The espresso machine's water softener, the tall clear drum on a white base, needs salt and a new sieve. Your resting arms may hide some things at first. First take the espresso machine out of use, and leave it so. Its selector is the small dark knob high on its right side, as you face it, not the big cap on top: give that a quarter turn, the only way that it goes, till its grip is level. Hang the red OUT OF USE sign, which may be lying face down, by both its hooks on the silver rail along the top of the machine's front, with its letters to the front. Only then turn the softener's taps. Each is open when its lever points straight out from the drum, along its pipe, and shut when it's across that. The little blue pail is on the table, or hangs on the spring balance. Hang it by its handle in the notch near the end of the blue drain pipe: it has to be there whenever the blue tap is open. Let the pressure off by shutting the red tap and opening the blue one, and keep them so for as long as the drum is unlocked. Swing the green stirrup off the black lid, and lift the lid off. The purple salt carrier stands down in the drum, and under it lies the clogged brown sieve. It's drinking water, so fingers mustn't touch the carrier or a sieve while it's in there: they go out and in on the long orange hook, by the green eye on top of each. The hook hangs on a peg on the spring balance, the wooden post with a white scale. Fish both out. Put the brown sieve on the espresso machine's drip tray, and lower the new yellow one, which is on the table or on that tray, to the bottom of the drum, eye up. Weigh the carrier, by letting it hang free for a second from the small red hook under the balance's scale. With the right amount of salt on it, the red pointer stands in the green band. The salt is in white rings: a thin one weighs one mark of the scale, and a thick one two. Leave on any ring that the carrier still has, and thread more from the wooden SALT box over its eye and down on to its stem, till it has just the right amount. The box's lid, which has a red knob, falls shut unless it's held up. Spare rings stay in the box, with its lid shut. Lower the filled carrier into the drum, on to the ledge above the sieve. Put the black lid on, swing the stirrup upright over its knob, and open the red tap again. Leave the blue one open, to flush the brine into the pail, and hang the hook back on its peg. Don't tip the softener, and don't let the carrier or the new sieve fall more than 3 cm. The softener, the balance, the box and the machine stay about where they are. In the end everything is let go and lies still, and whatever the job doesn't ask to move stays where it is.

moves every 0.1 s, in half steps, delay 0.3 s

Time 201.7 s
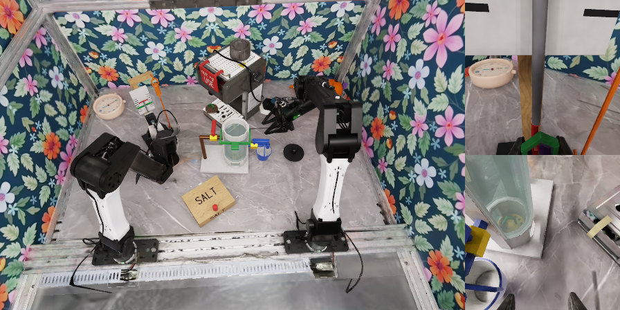C558 R521690401424565490487500599039 L419687405454510588589496546024

L496540492486504505490
L496542492486504505537
L498538492486504505537
L498530494490504503524
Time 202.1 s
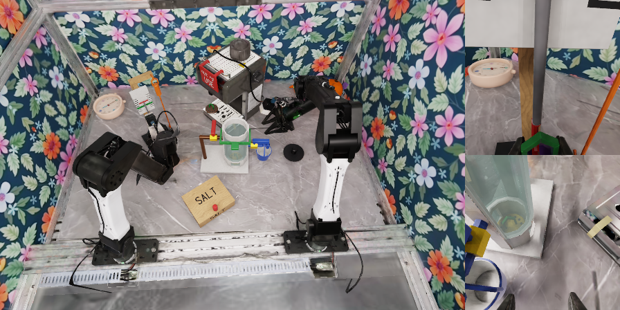C558 R521690401424565490487500599039 L419687405454509588589495546024

L498520496492502504500
L498514498494500504500
L496508500
L496504500
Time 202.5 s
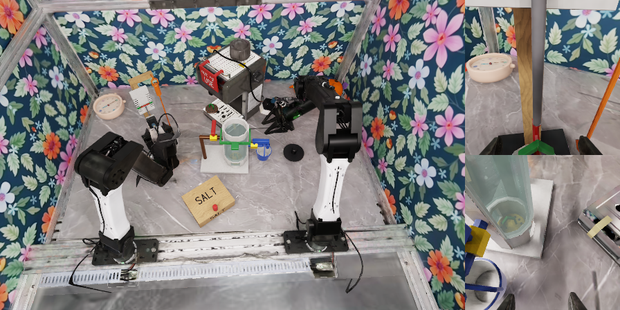C558 R521690401424565490487500599039 L420691405456512589590498544059

L496502500
hold
hold
hold
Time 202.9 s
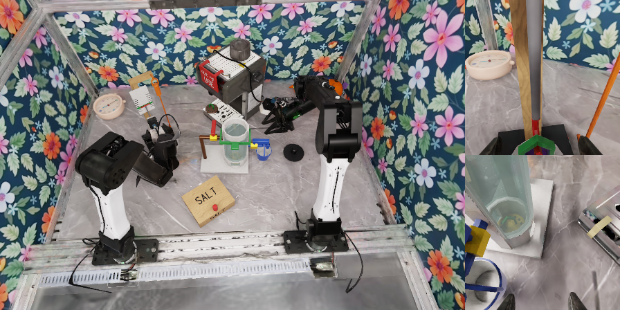C558 R521690401424565490487500599039 L419692404456513589590500544059

hold
hold
hold
hold
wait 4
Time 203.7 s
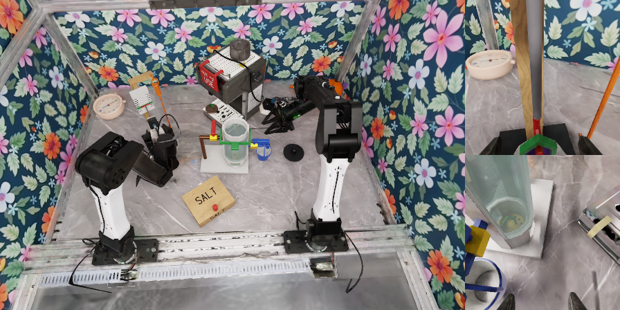C558 R521690401424565490487500599039 L419692404456513589590501544059

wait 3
L500498500502500498460
L500498500502500498460
L500498500500500498469
L502498500500502498486
L502498500500502498487
L502498500500500498487
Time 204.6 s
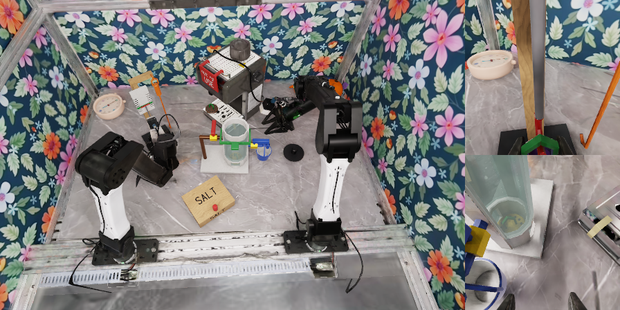C558 R521690401424565490487500599039 L419692404456513589590501545024

L504468506504500498490
L505438510506500496490
L505416510506500496490
L506406508508500496490
L504422502504502496490
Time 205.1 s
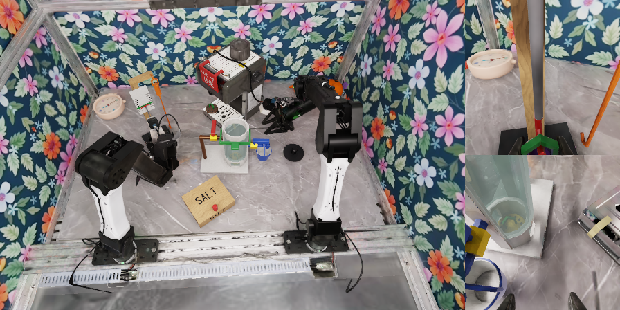C558 R521690401424565490487500599039 L419692404456514589590502544024

L500444496500502500490
L500454496
L502452500
L502456504506500496490
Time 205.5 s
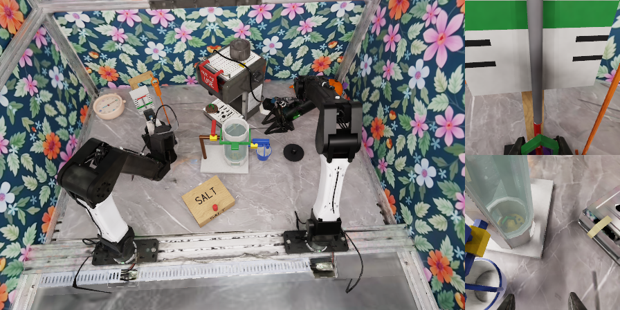C558 R521690401424565490487500599039 L419682404456514589589501545024

L504460506508500496490
L504464506510500495490
L504464506510500495490
L504462506512500495490
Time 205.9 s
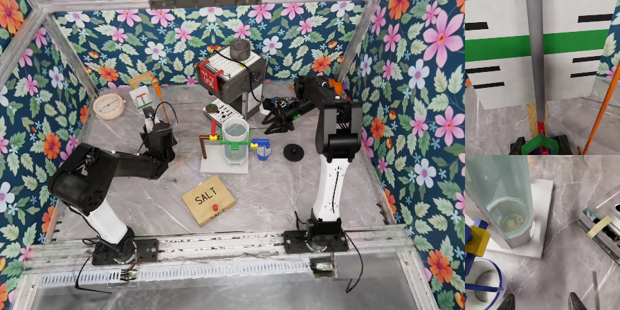C558 R521690401424565490487500599039 L419680403456516588590505544024

L504460506512500495490
L500474500510498495490
L498492492504498496490
L505504480
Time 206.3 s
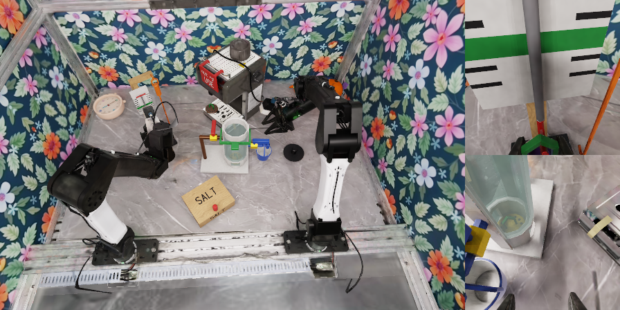C558 R521690401424565490487500599039 L419679403456517588590505544024

L512506469
L508500456
L505496446
L481494445496508504490
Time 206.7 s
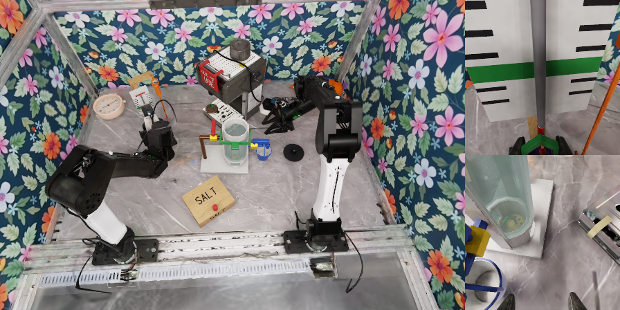C558 R521690401424565490487500599039 L419677403456515589590502544024

L459496444494516506490
L455514450496534506490
L456530460500546506490
L472546468500558508490
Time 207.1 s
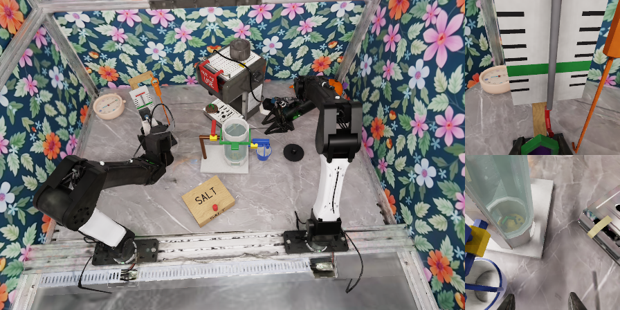C558 R521690401424565490487500599039 L419673396458514590591500542024

L487546473502566506490
L499538482504572504490
L507532488506576502490
L510518505512580505490
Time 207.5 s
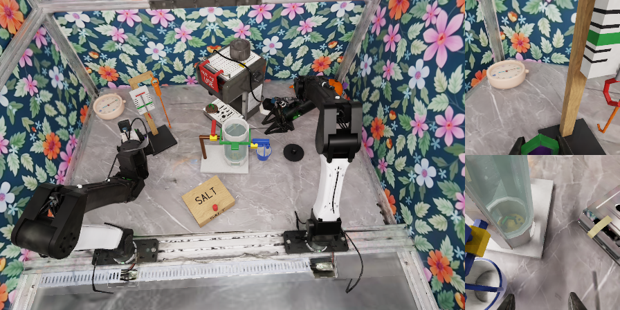C558 R521690401424565490487500599039 L406679388470517594595502530024

L511510515516584505490
L513508519518586507490
L515496523522586507490
L515494525524584507490
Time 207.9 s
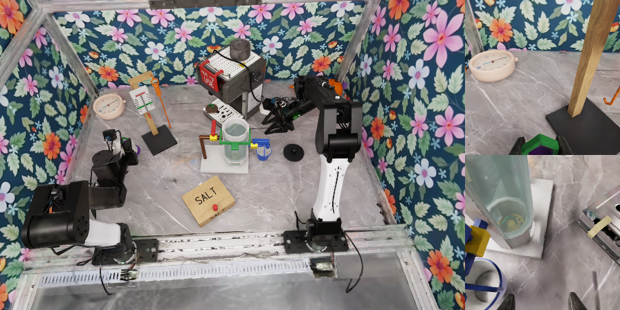C558 R521690401424565490487500599039 L396688386494522597600499506024

L515504517518578505490
L522514505512566505490
L526522499510554505490
L526528495506544504490
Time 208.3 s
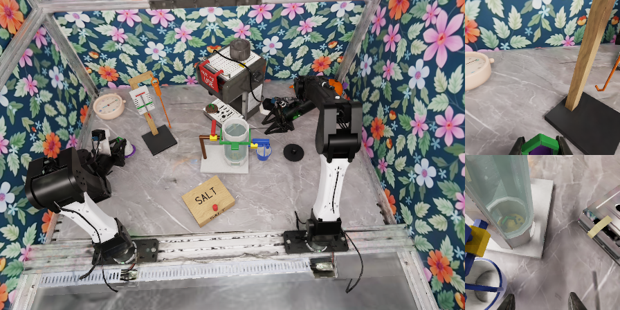C558 R521690401424565490487500599039 L390692392524518595597496476024

L520534495504534502490
L512530497504526502490
L512526495502520502490
L515524491502516502490
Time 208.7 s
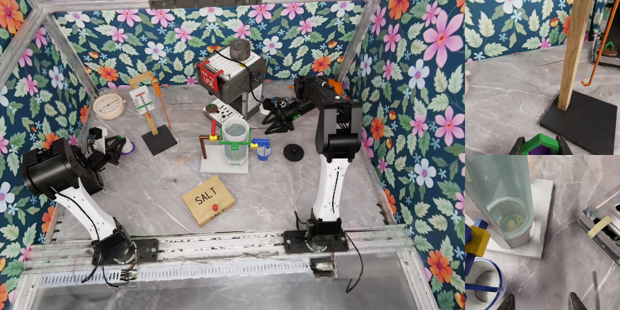C558 R521690401424565490487500599039 L389694394543514589590499457024

L515526489502512502490
L515532489500510500490
L513536491500508500490
L513528491502508500490
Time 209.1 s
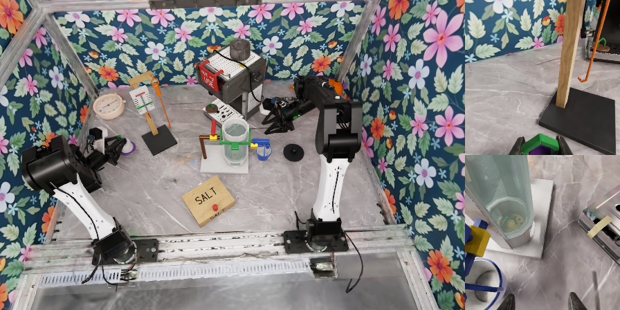C558 R521690401424565490487500599039 L389696395549513586587500450024

L510520493502508502490
L510512493504508502490
L510510493504508502490
L513512491502506500490
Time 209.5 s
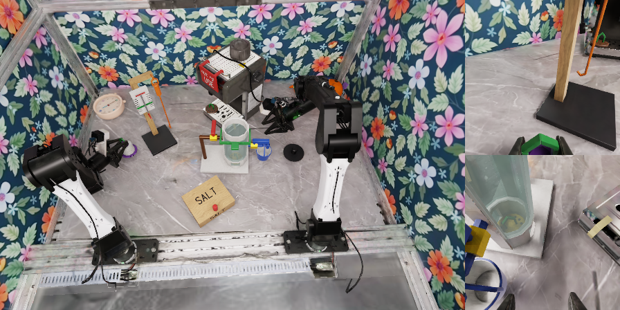C558 R521690401424565490487500599039 L389699395550514585586499449024

L513514491500506500490
L511514491
L509510490
L506506492
